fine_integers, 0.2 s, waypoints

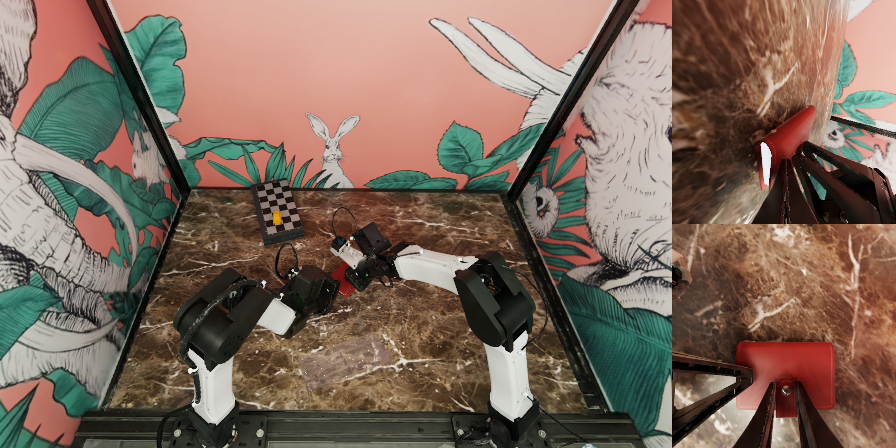R 383 11 31, 31 39 -86, 78 -63 0, 21. L 358 51 28, 67 -50 -54, 46 -29 84, 0. Camera -124 67 878, 64 -1 -77, 0 -100 2
38339,1116,3069,-25529,-12209,-6864,2132,35841,5135,2816,19382,10219,5067,0

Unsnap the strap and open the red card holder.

38328,1117,3067,-25528,-12211,-6858,1499,34338,6190,381,20264,10694,4416,3
